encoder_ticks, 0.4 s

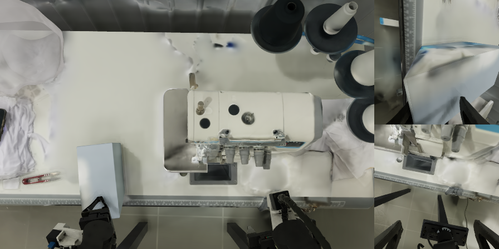R joints 26 59 75 -86 5 13, 173 -161 244, 35 8 -93, 21 -98 0, 93. L joints -14 35 29 -51 -16 -108, 188 230 105, 58 13 -81, 80 11 59, 56. Camera 286 29 925, 15 -1 -99, 1 -100 2
2342,2715,2902,1072,2103,2194,93,1886,2441,2375,1469,1870,820,56

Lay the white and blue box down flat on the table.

2342,2715,2902,1072,2103,2194,93,1833,2376,2325,1490,1820,789,52
